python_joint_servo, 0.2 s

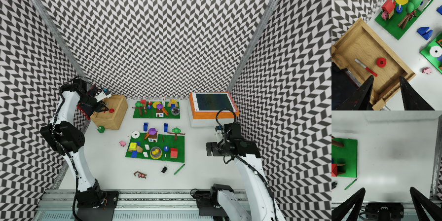R joints -7 56 52 -64 -2 -6, 208 -321 155, 35 0 -94, 0 -100 0, 90. L joints 14 128 131 -76 23 62, 490 356 189, 35 -34 -88, -77 -63 -6, 52. Camera -47 -54 795, 64 1 -77, 0 -100 -1
right.servo_j([-0.121, 0.985, 0.901, -1.121, -0.039, -0.111])
right.gripper.move(0.090)
left.servo_j([0.242, 2.234, 2.294, -1.326, 0.406, 1.082])
left.gripper.move(0.052)

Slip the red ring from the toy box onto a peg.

left.servo_j([0.261, 2.268, 2.279, -1.276, 0.444, 1.034])
